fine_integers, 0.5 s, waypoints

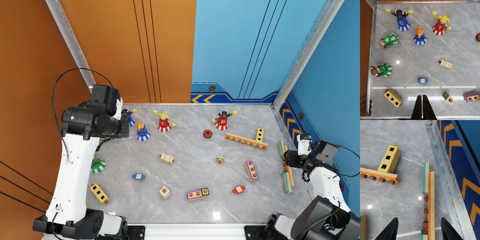R 298 -456 129, 69 -11 -72, -16 -99 -1, 58. L 278 276 352, 53 0 -85, 0 -100 -1, 3. Camera -122 63 883, 64 0 -77, 0 -100 0
29812,-45623,12895,28521,-2406,11557,5832,27798,27566,35219,-30161,47,-8576,331

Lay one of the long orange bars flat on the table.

26553,-47408,6935,27827,-2848,11966,5864,27801,27566,35215,-30159,65,-8547,282
